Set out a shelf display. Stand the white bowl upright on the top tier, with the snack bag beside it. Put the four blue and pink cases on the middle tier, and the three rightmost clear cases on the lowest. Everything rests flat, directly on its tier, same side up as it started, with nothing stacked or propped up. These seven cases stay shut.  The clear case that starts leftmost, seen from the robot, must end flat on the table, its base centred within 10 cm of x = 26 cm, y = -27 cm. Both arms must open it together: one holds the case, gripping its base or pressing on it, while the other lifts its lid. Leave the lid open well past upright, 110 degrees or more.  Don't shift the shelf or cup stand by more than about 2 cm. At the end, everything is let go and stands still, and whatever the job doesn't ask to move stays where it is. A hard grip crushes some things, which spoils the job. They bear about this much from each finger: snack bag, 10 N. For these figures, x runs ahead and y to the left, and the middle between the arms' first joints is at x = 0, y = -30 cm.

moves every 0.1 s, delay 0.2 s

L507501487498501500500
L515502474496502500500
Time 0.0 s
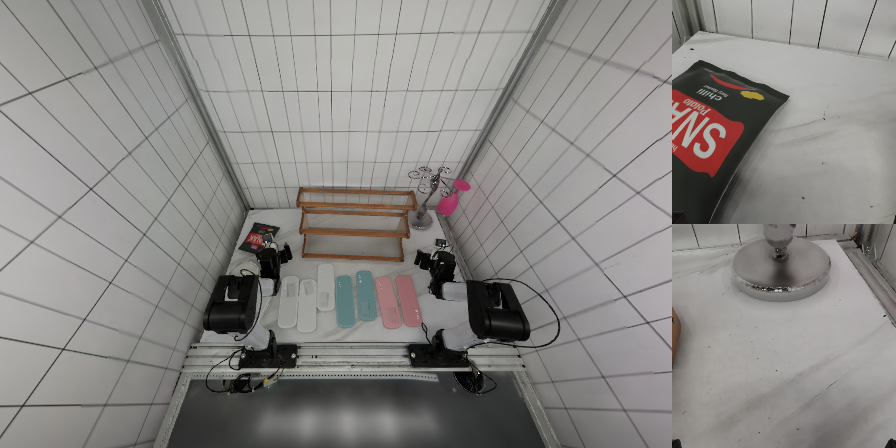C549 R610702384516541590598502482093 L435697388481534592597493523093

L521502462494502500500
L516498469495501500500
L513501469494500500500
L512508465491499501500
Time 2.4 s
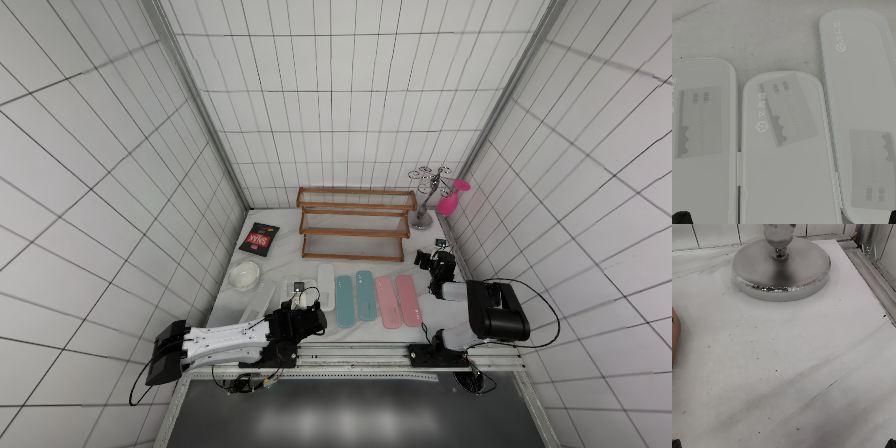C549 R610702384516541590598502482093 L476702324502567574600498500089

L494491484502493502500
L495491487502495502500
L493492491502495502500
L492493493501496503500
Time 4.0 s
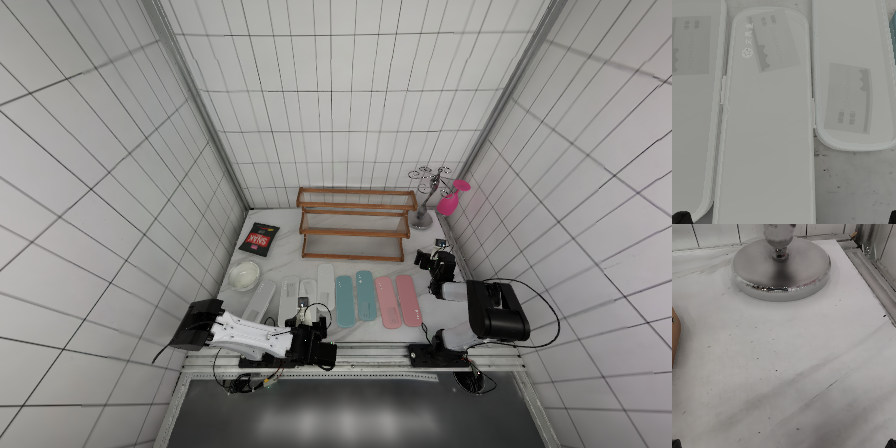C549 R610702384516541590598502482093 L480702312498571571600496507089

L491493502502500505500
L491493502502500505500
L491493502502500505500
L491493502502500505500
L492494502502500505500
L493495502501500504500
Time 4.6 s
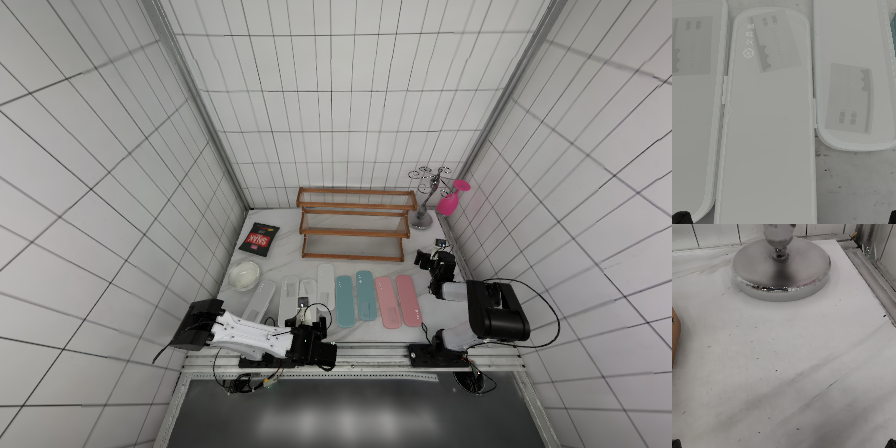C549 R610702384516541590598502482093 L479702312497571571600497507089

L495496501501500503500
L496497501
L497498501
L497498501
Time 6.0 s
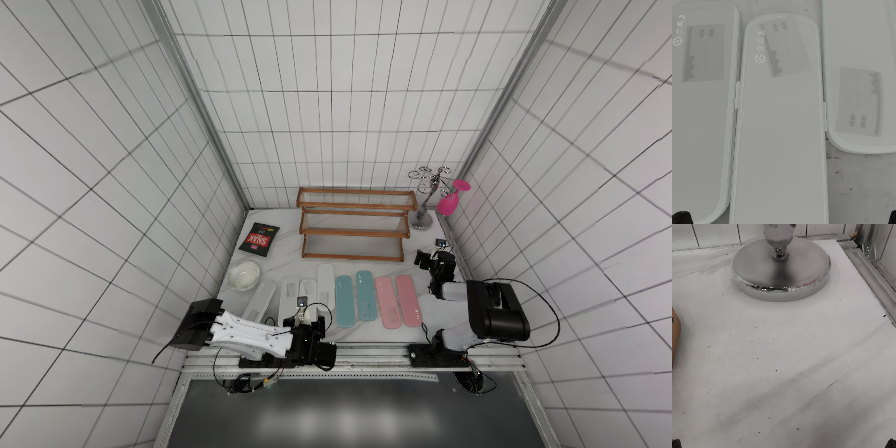C549 R610702384516541590598502482093 L478701312495570571600500507089

hold
L499514497
L498528494
L498529494
L498535494
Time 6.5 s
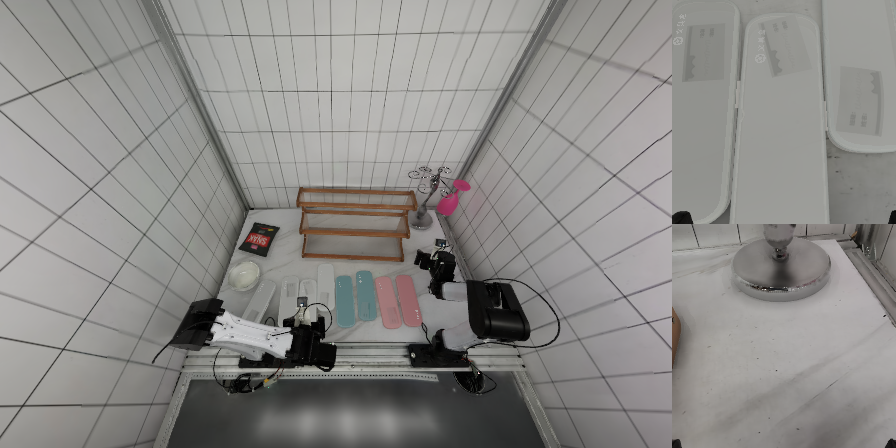C549 R610702384516541590598502482093 L478703311495570571600500506089

L501539492500499496500
L501533493499500497500
L501527498499499496500
L503522503498498494500
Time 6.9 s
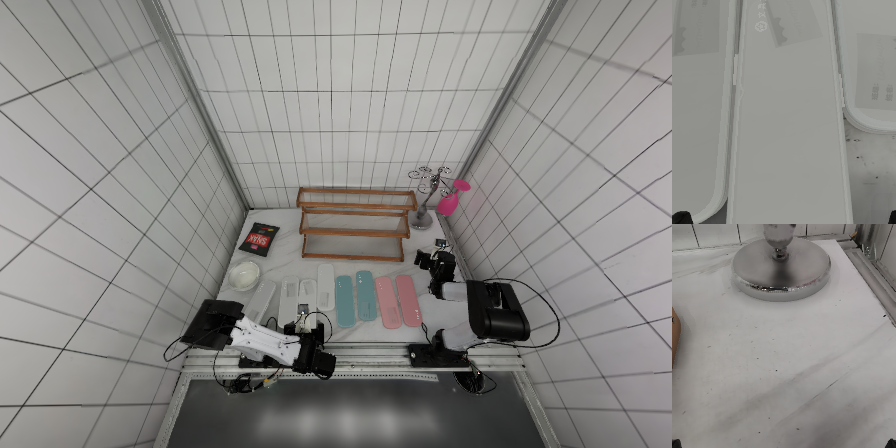C549 R610702384516541590598502482093 L476713310493568573600505505089

L499519514498499497500
L497514523
L500512519
L504513510501504500500
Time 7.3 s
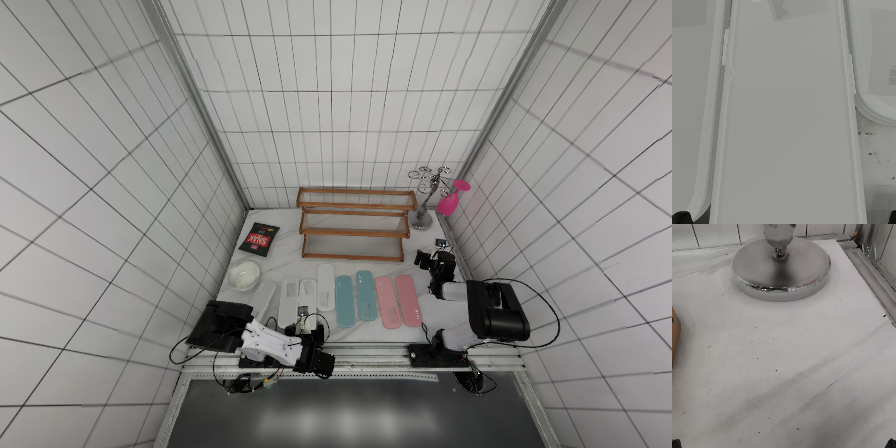C549 R610702384516541590598502482093 L475718313493570571600500509089

L504514504502505501500
L502514503502503501500
L501509503502502500462
L501506503502502500462
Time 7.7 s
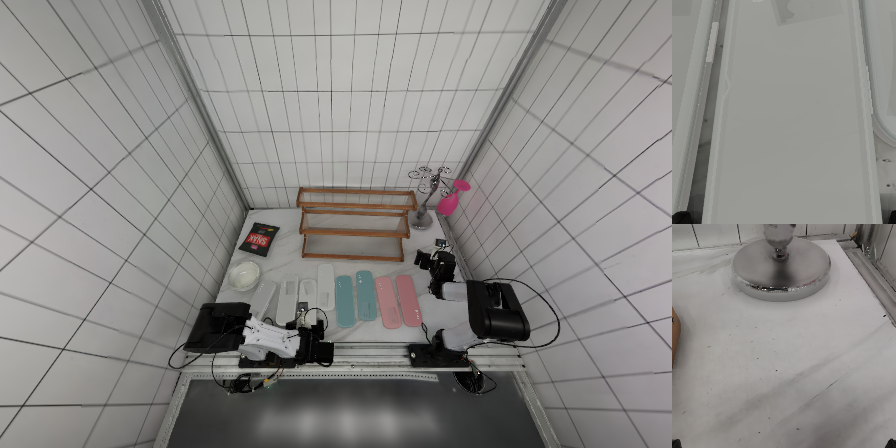C549 R610702384516541590598502482093 L476721315494571570600500508089

L499505502501501500479
L499505502501501500479
L501488503502501500479
L504471505503501500490
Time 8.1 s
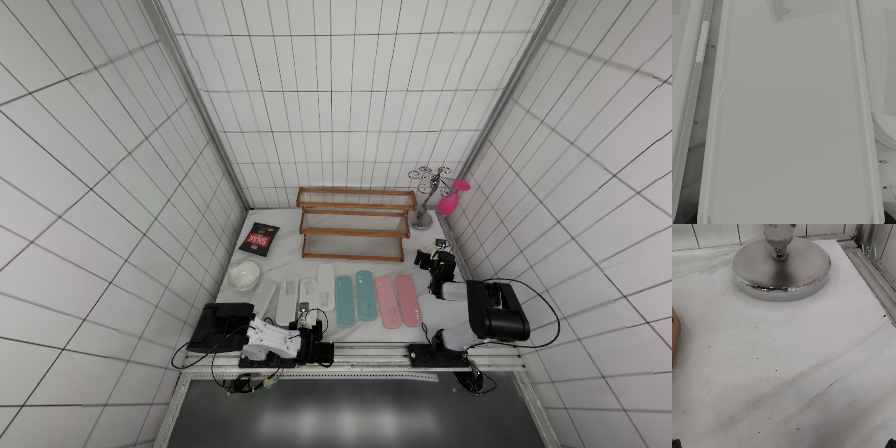C549 R610702384516541590598502482093 L477722315495570571600500507072

L515462512504502500490
L524460518505503502490
L526473525506504506490
L529483527505505507490
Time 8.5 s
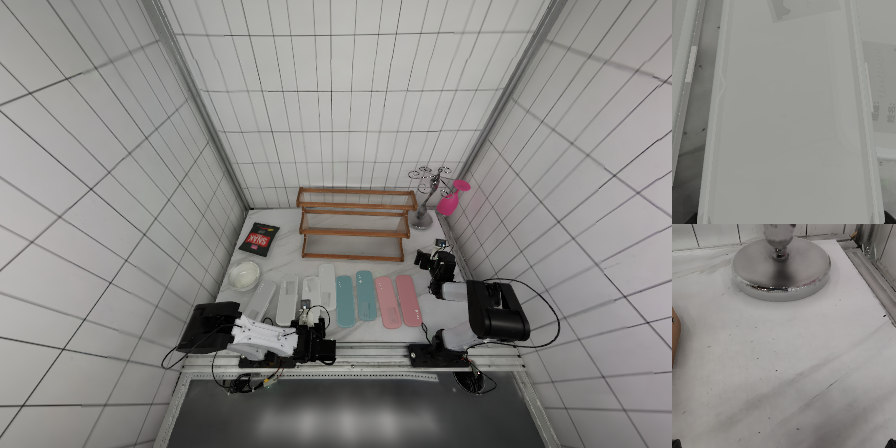C549 R610702384516541590598502482093 L482712317499570572600494507072

L534490528504506506490
L529493521504506502490
L533492521504506500490
L536493523504506499490
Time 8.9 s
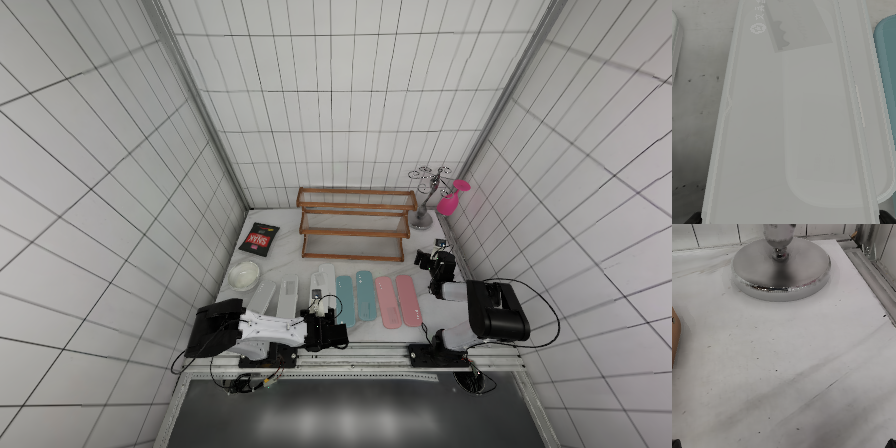C549 R610702384516541590598502482093 L490708324497568573600501504072

L541492527504504499490
L537492523504504498490
L533493520503504497490
L528494517503504498490
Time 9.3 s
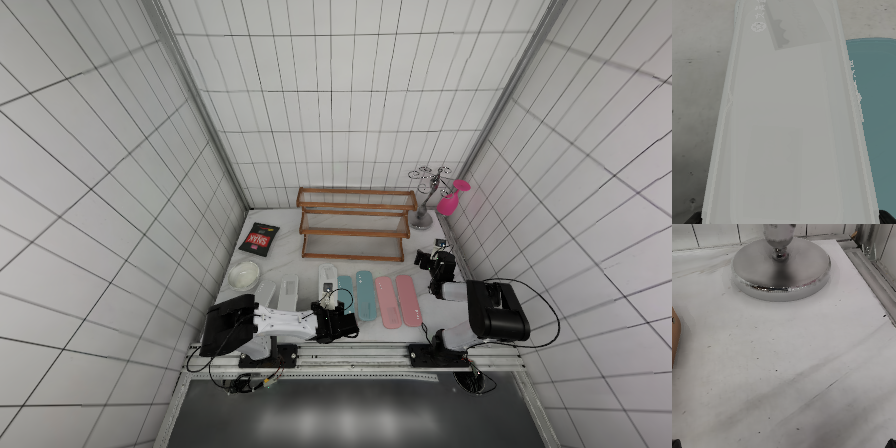C549 R610702384516541590598502482093 L500707330499567574600502500072

L526495517503503498490
L524496515502502498490
L521496514502502497490
L518497512502501497490
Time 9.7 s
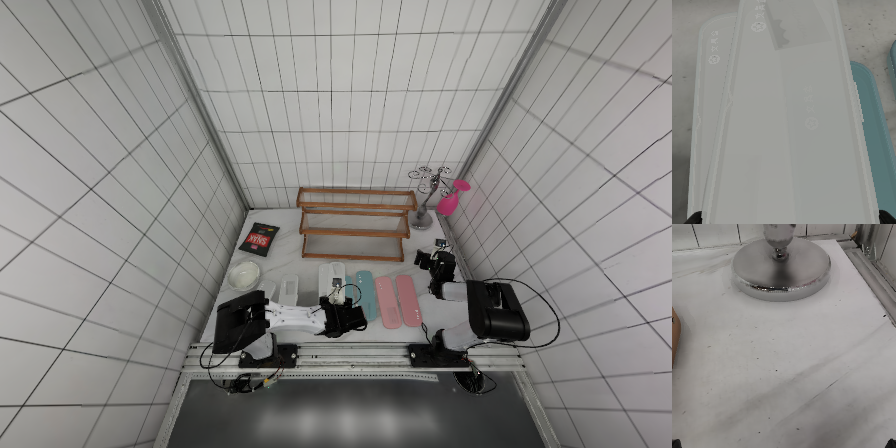C549 R610702384516541590598502482093 L506705333500566575600503497072

L516498511501501497490
L516498510501501497490
L515498511501501497490
L515498510501501497490
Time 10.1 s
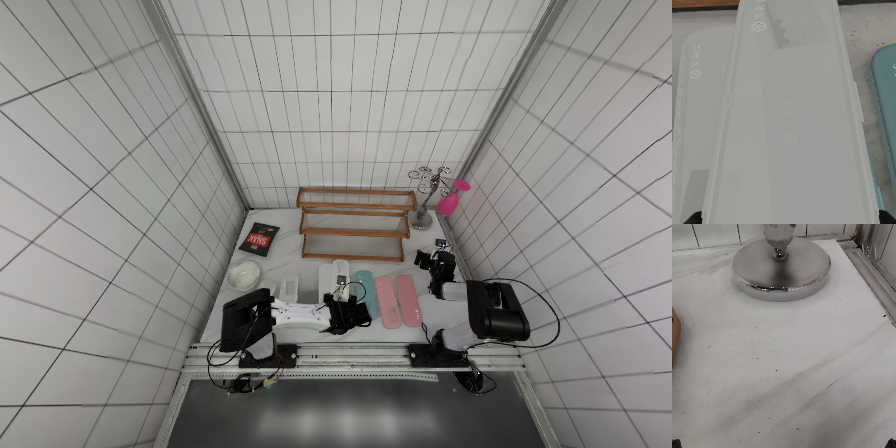C549 R610702384516541590598502482093 L509705335500566576600504496072

L513499509501501497490
L512500507501501496490
L509500506501501496490
L508500506501500496490
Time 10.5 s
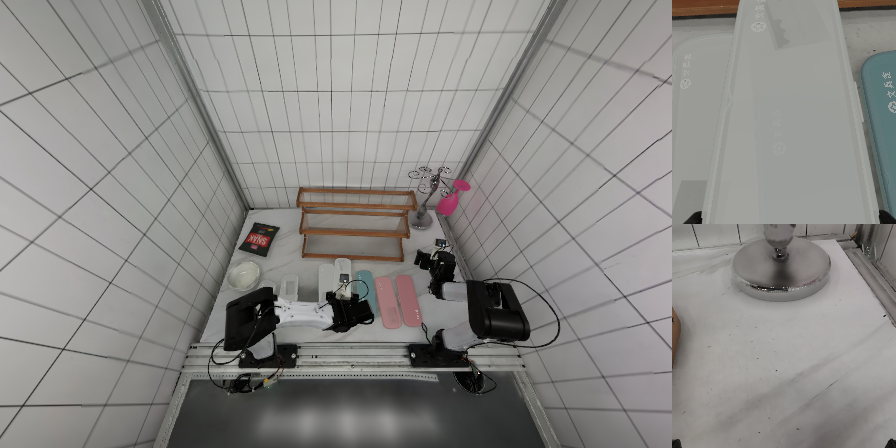C549 R610702384516541590598502482093 L511704337501565576600504495072

L508501506500500497490
L507501505500500497490
L507501505500500497490
L507501505501500497490
L507500505501500497490
L507500505501500497490
L507500505501500497490
L507500505501500497490
L507500505501500497490
L506500505
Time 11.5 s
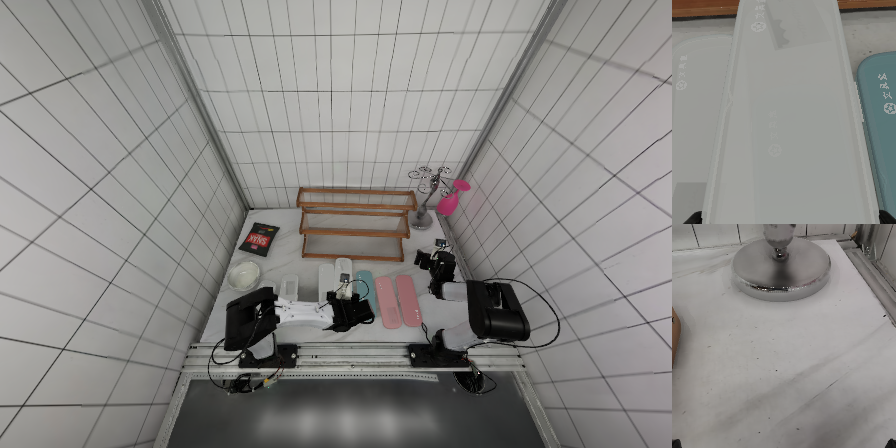C549 R610702384516541590598502482093 L511704337502565576600503495072

L505500504
L504499502
L503499501
L502499501
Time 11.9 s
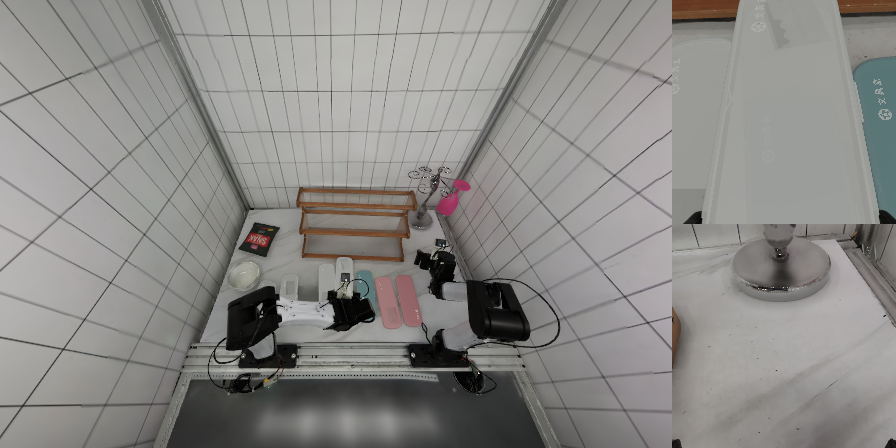C549 R610702384516541590598502482093 L512704338503565576600502495072

hold
hold
hold
hold
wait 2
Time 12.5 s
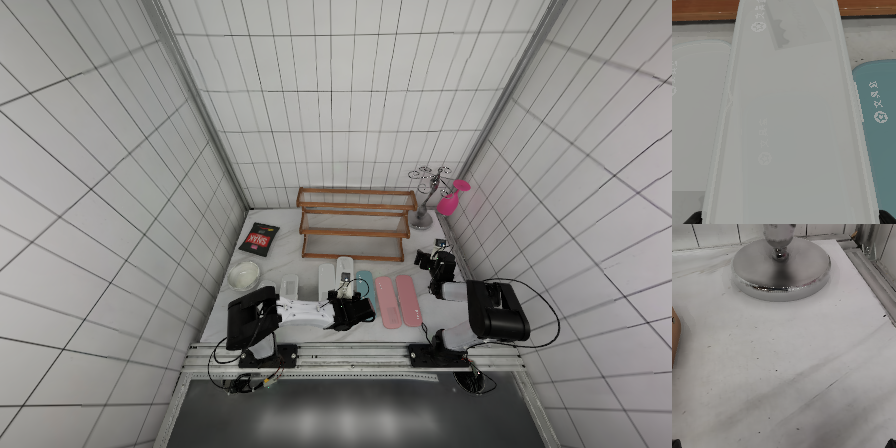C549 R610702384516541590598502482093 L513704338503564576600501495072

hold
L500496501507500500490
L500491502515500499490
L499491515517500499490
L497495528516499501490
L498498540511499501490
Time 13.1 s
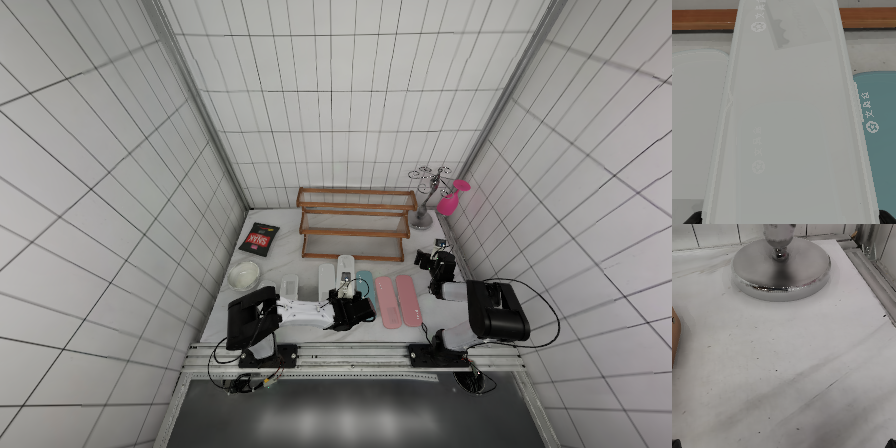C549 R610702384516541590598502482093 L514703339505559581600499495072

L499499547508499501490
L500500541505500501490
L504503538503502501490
L509504538502504500490
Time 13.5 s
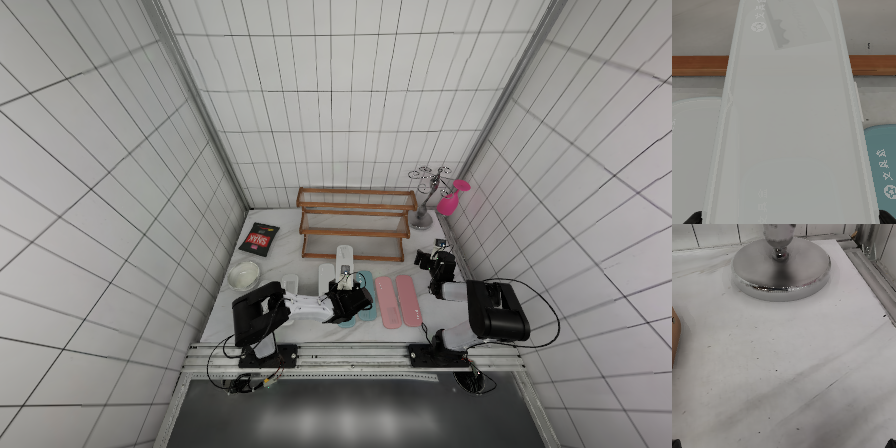C549 R610702384516541590598502482093 L512704353501553585600501498072

L511501537501504498490
L512499539501504497490
L513498540501504497490
L513500537501504497490
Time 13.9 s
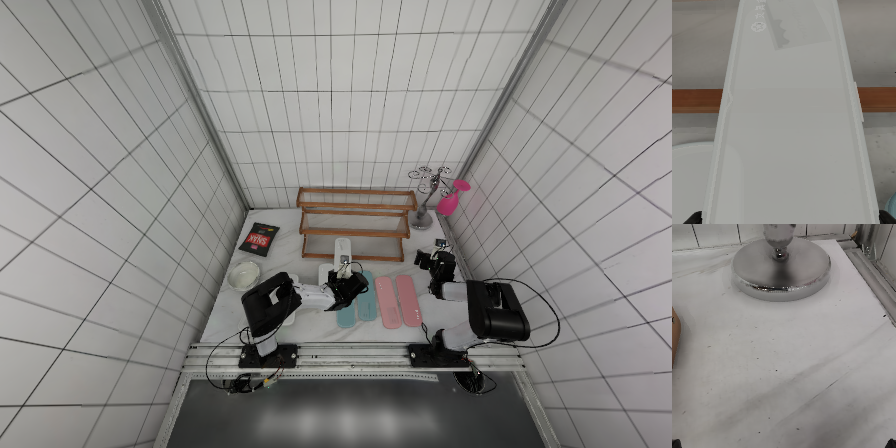C549 R610702384516541590598502482093 L512706365500553585600503498072

L512503537501504498490
L511504538501504498490
L511503533501504498490
L510508527499503497490
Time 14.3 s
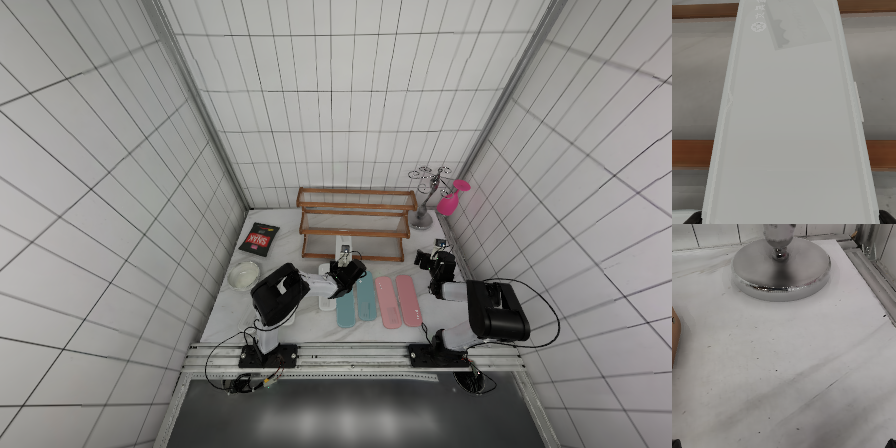C549 R610702384516541590598502482093 L513708378500554584600503498072

L510512521498503497490
L510518514498503497490
L507521508498503497490
L506514503499502497490
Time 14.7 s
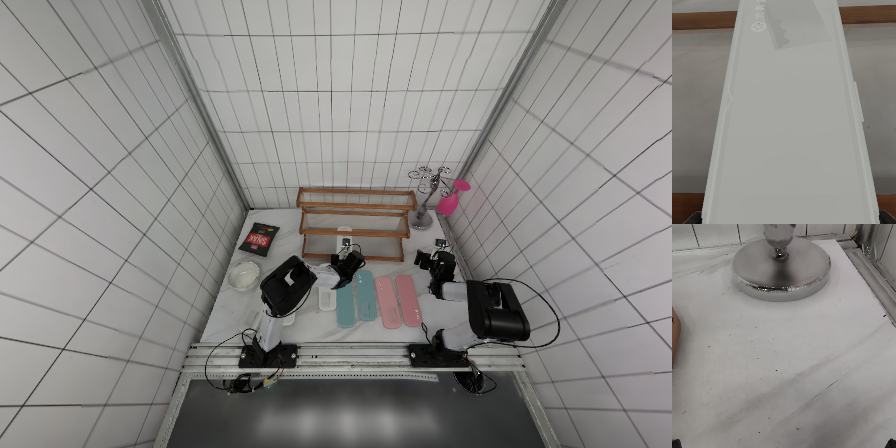C549 R610702384516541590598502482093 L514713386501556583600503497072

L505511499499503499490
L503510497498503500516
L502509497498502500516
L502508496497502500513
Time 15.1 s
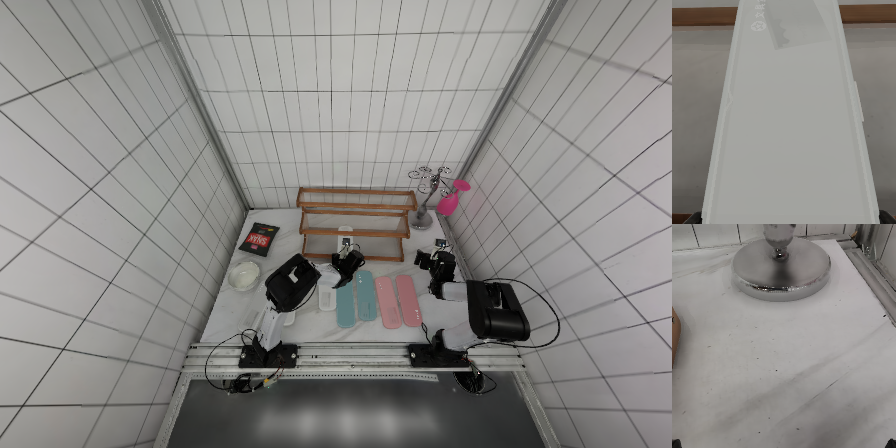C549 R610702384516541590598502482093 L515714388502554584600500497074

L501506497
L500498483
L499489469
L498481457
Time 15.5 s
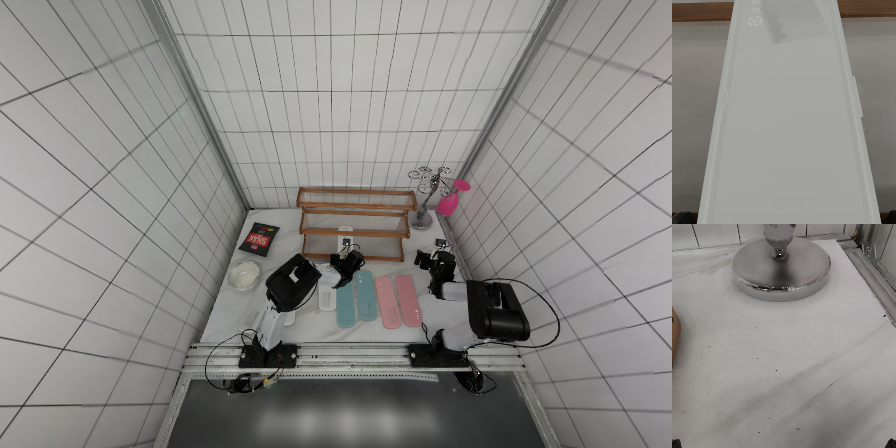C549 R610702384516541590598502482093 L515715387503555583600501496087

L498475451
L498472455
L486478458499497500500
L475484458497496501500
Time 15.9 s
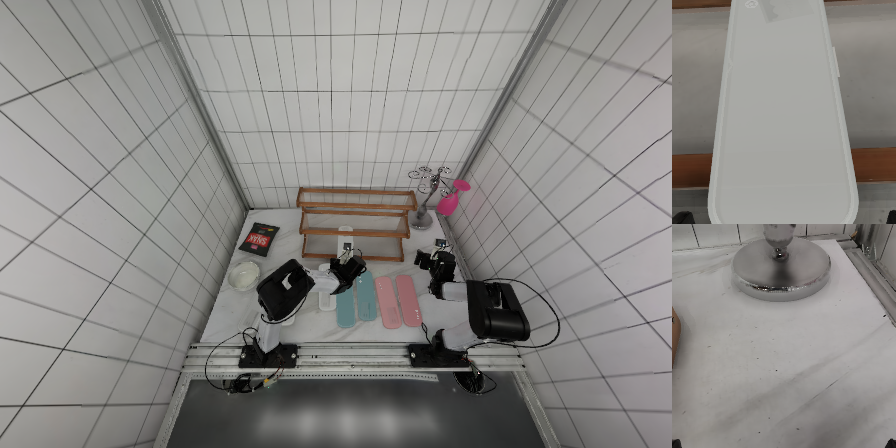C549 R610702384516541590598502482093 L516708375506556583600500493087

L470488460496496501500
L464492465494496501500
L459496469492495501500
L454501470490495502500
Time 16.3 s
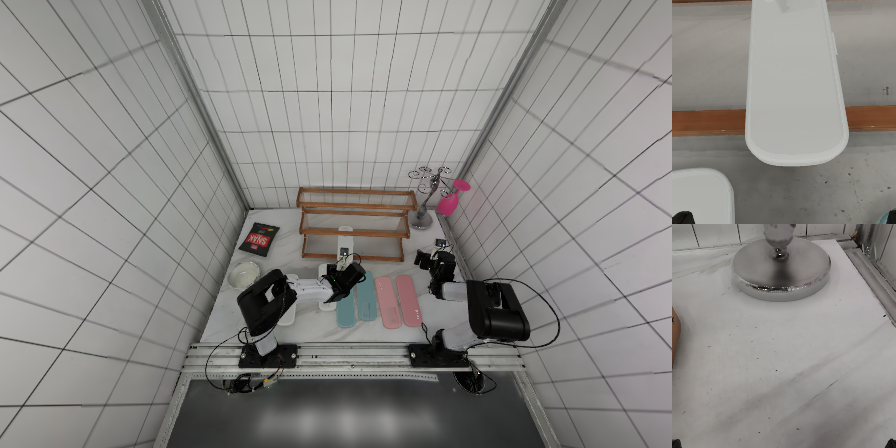C549 R610702384516541590598502482093 L510702365505558581600499494087

L464504475491497501500
L462506476490497501500
L460508475489497501500
L455507471487498500500
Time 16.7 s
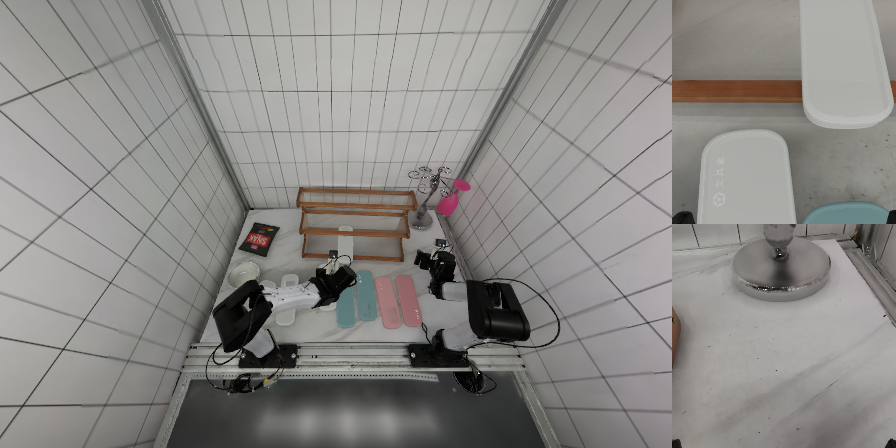C549 R610702384516541590598502482093 L500700359501563578600500498087

L464506475489498500500
L465507474489498500500
L464510472487499501500
L456511469486498501500
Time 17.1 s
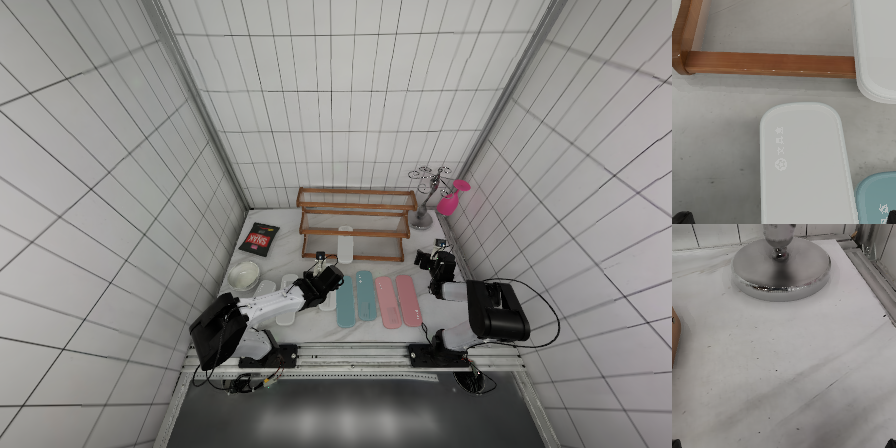C549 R610702384516541590598502482093 L489698354500569573600499501087

L464509473488499501500
L465510472488500501500
L463512470486501502500
L458512468486500502500
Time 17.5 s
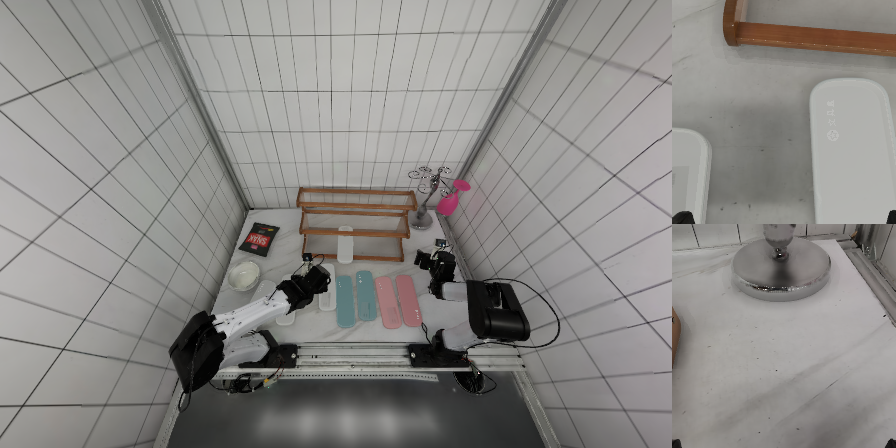C549 R610702384516541590598502482093 L478697348498574567600497505087

L467511471487501502500
L473513472488502502505
L477514474488503503505
L478513476489503502500
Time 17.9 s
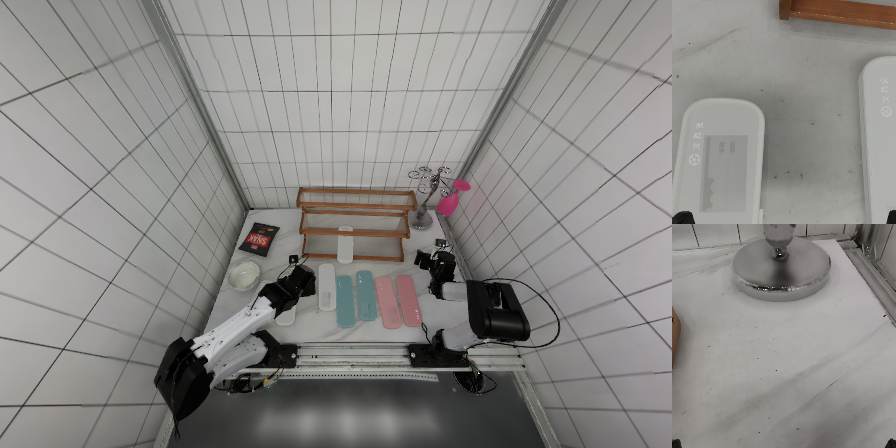C549 R610702384516541590598502482093 L466697343496579561600498509089

L482511479490503501500
L485511481491503501500
L489512482492503501500
L492511484493503501500
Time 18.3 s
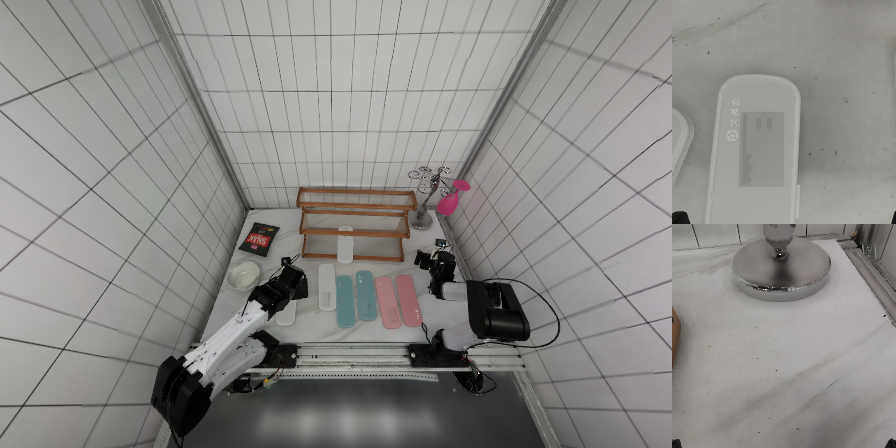C549 R610702384516541590598502482093 L459697340495583556599499510091

L492510485494502500500
L492510486494502500500
L492509486494502500500
L495509487495502500500
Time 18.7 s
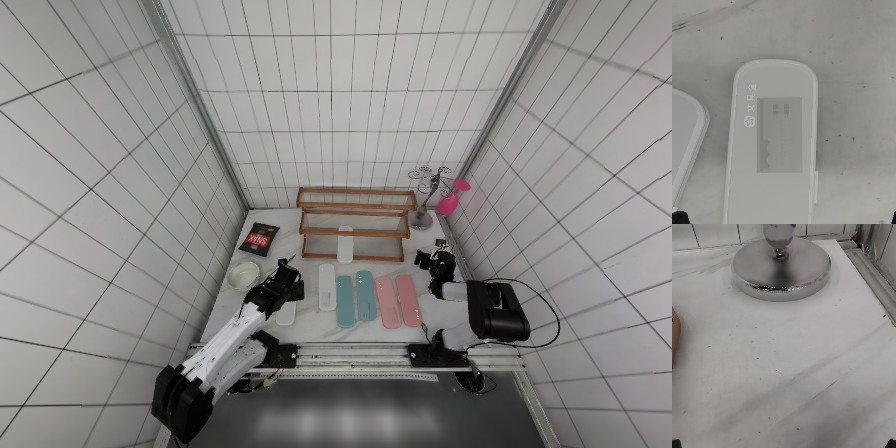C549 R610702384516541590598502482093 L456697338494585553599500510091

L498509489496502500500
L500508491497502499500
L500508492497502499500
L500508492497501499500
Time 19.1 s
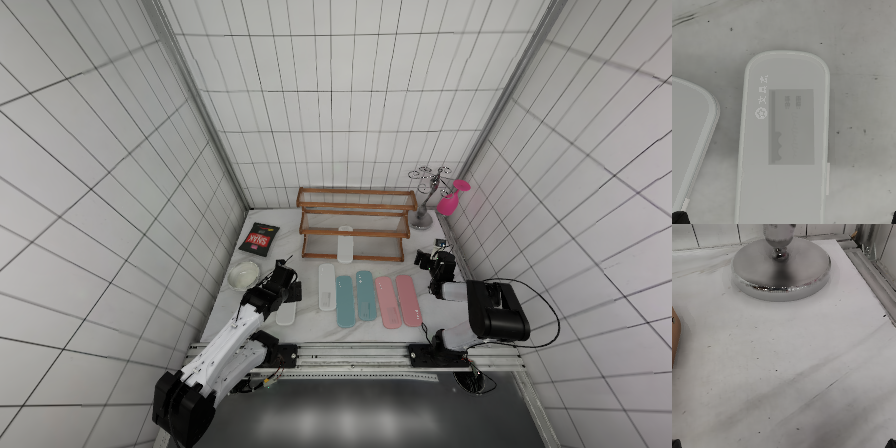C549 R610702384516541590598502482093 L455698336494586551600501510091

L500508492497501499500
L500508492497501499500
L500508492497501499500
L500508492
L501508493
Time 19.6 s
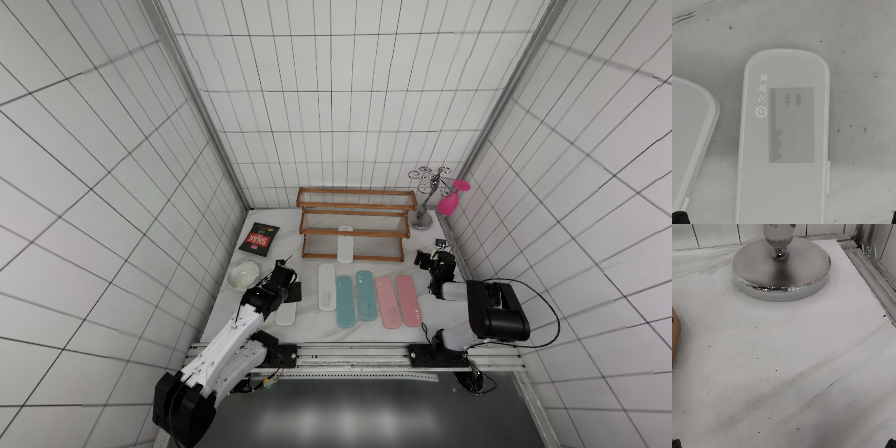C549 R610702384516541590598502482093 L455698336495586551600500509091

L500507493
L500507493
L501507493
L501507493
L501507493
L501507493
L501507493
L500521486497502499500
L500533479497503499500
L500531481497503499500
L501528487499503499500
L503526491502504498500
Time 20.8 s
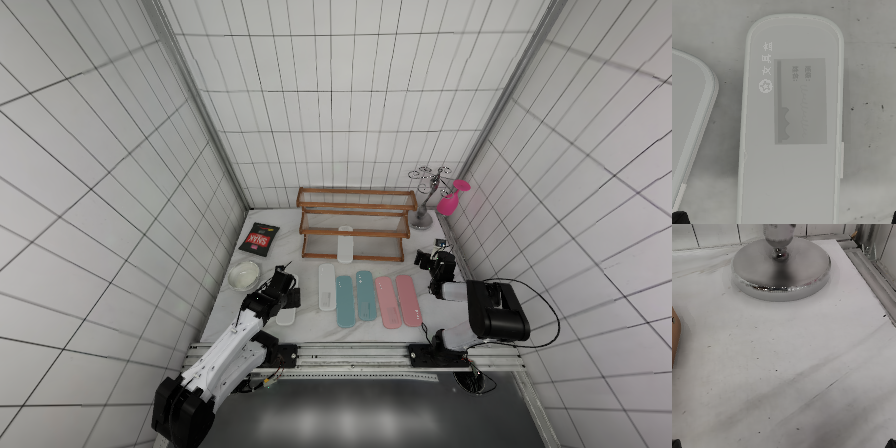C549 R610702384516541590598502482093 L453706330495588547600501508091

L502533489502504498500
L503533489502504498500
L504527496502503498500
L505524501503503498500
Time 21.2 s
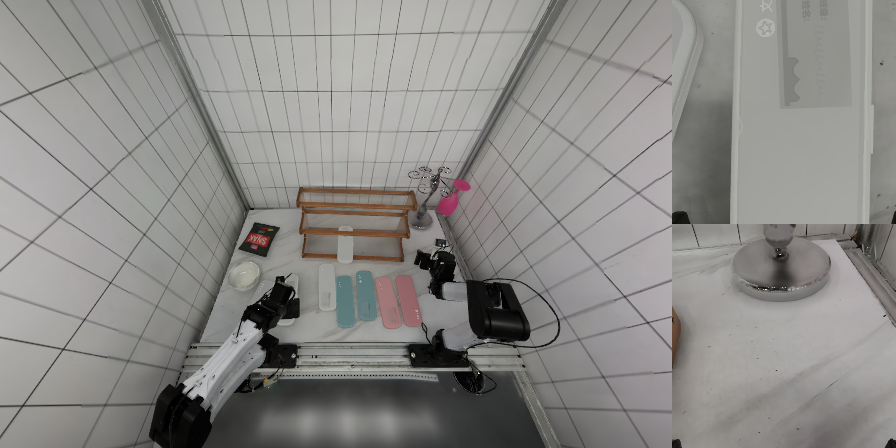C549 R610702384516541590598502482093 L452716325496588547600501506091

L505518504503502498500
L505514505503502498500
L504510504
L502512499
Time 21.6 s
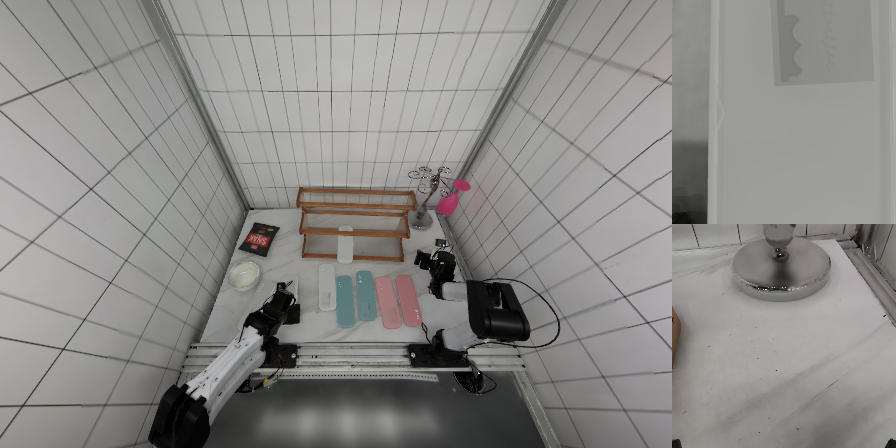C549 R610702384516541590598502482093 L453722326498587549600500505091

L502512496
L501512493497501500500
L501512492496501500460
L500512491495501500460
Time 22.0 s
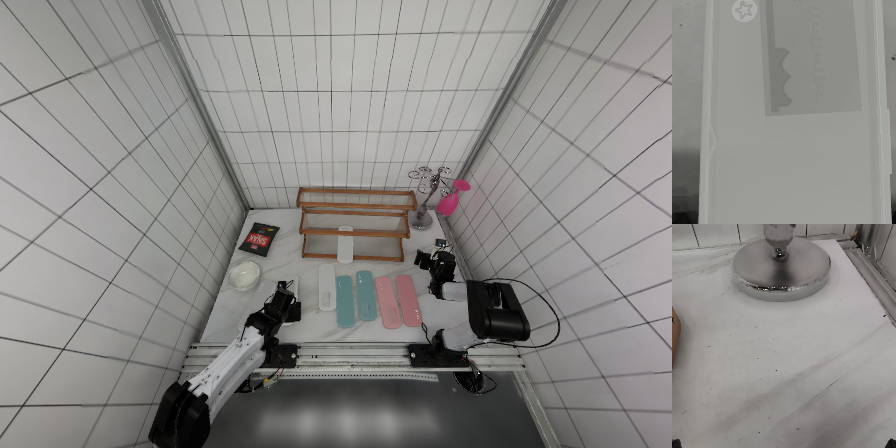C549 R610702384516541590598502482093 L453722328498585553600500504091

L501513490495501500477
L501513490495501500479
L502495490495500500479
L503478491495499500479
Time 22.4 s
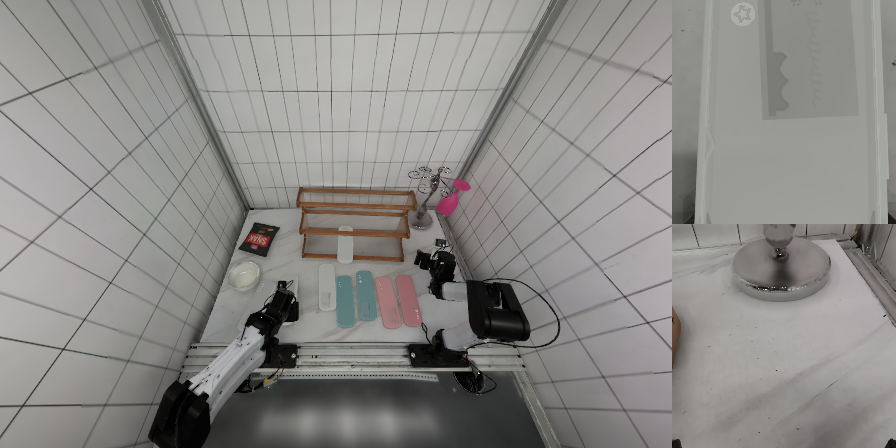C549 R610702384516541590598502482093 L453722328498585553600500504072

L509470495495495500490
L514466502498490499490
L519478507499483500490
L520488509501476501490
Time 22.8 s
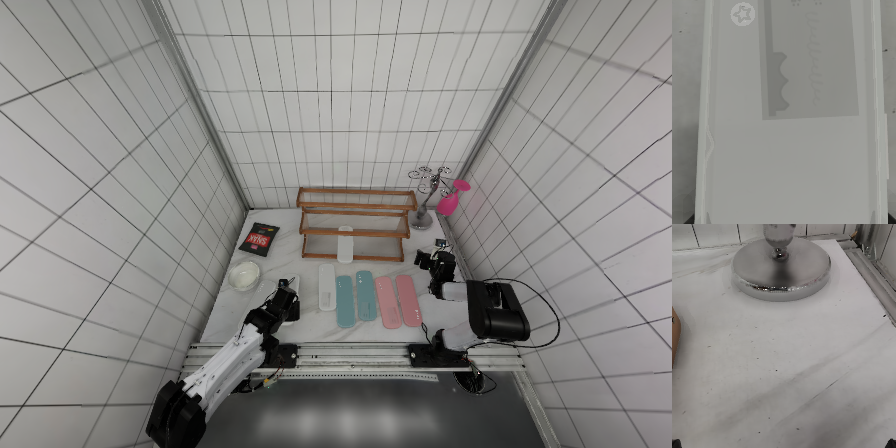C549 R610702384516541590598502482093 L458715327499587549600499503072

L518498512503474501490
L516502516506473500490
L510510516508478498490
L509516516510483497490
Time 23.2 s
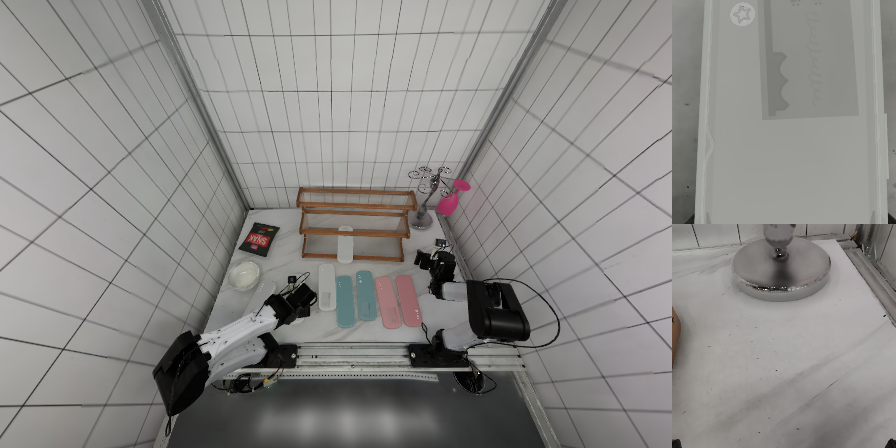C549 R610702384516541590598502482093 L465716327487590541598505519072

L506515513509489497490
L502516508507493498490
L499511502504496499519
L497509499501498500519
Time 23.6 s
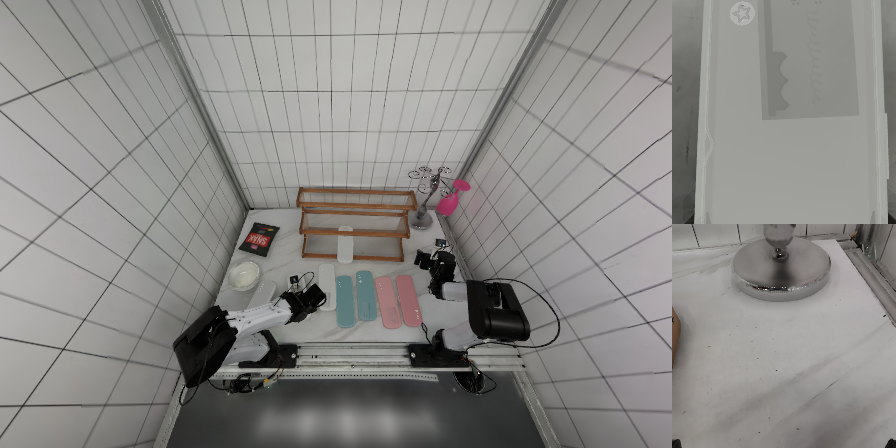C549 R610702384516541590598502482093 L467721332484587546595500532072

L498503494508499504515
L500497491516499506500
L499497489522498509500
L494497491526495509500
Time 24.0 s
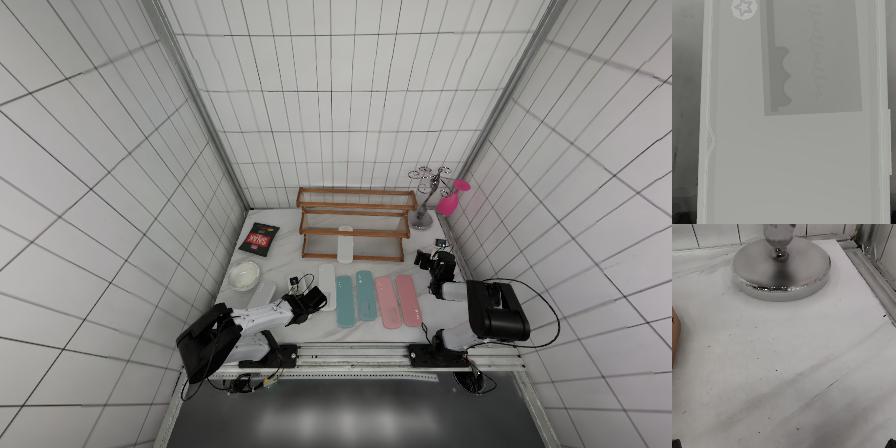C549 R610702384516541590598502482093 L469722330484584552596500530090

L491496495529493509500
L490496494530493509500
L488499496521494506500
L488502497512495503500
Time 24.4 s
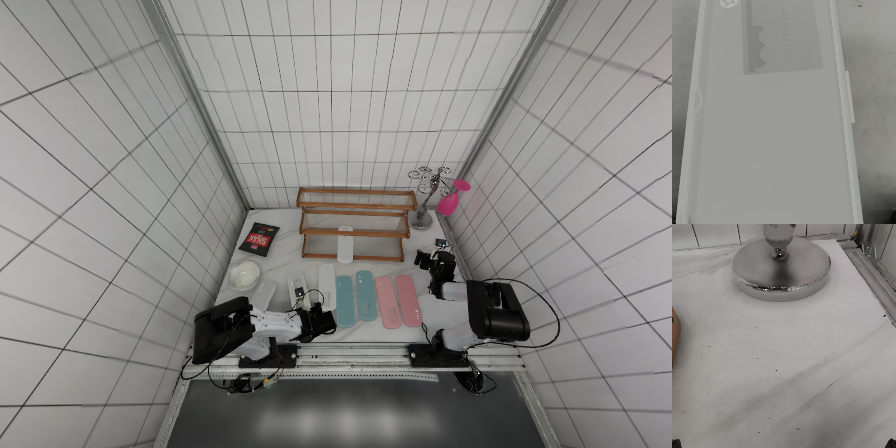C549 R610702384516541590598502482093 L471721327478566572596500530090

L488504498503496501500
L489507497501497501500
L489507496499497502461
L490507496499498502461
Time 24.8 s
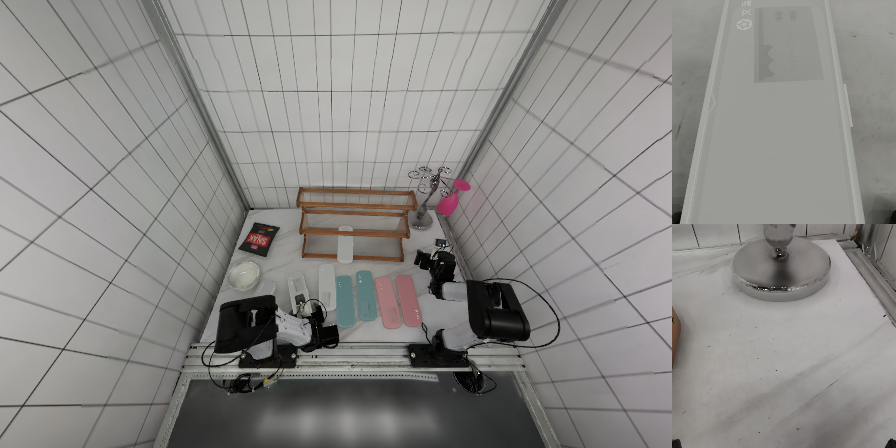C549 R610702384516541590598502482093 L471721327475557578595498531090

L494507496498498500478
L494507496498498500479
L494487496499498500479
L494468496501498501490
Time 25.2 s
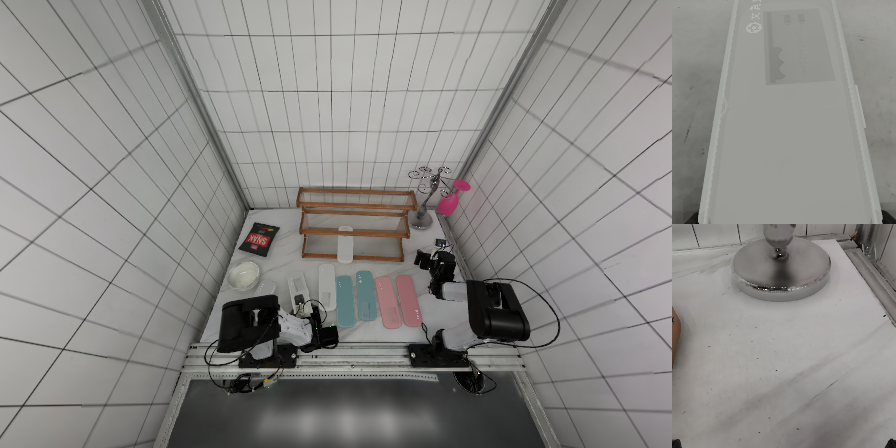C549 R610702384516541590598502482093 L470721328474556579595500532072

L503459503502504501490
L510458512503510505490
L513470518503517509490
L516479522504519512490
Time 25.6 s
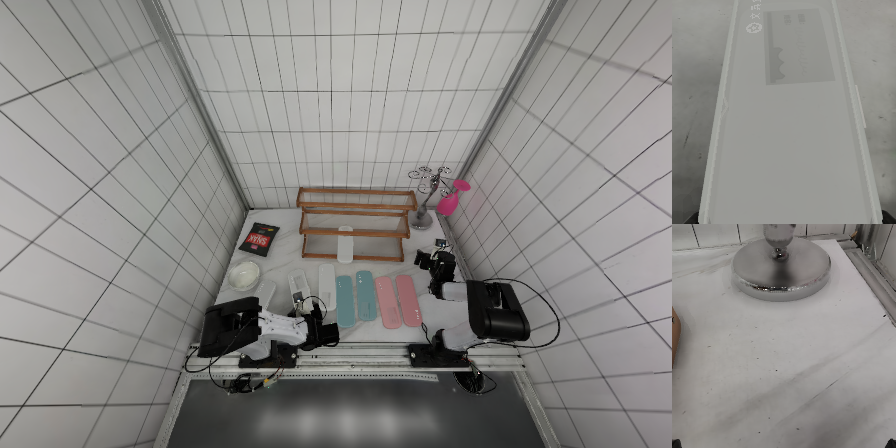C549 R610702384516541590598502482093 L474712328480558579595491530072

L520484522505520510490
L514491515504515509490
L514492513504513507490
L514493512503511504490
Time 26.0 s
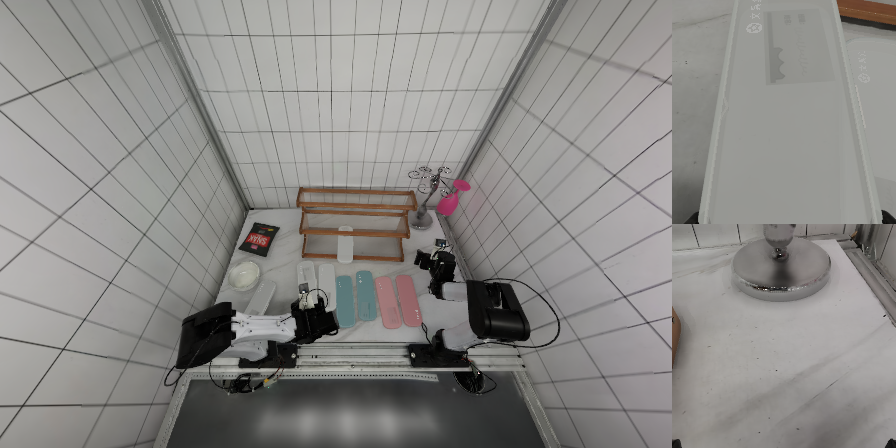C549 R610702384516541590598502482093 L478707334490555583599496514072

L513494511503510503490
L512494510502509501490
L511494508502508501490
L510494508502507500490
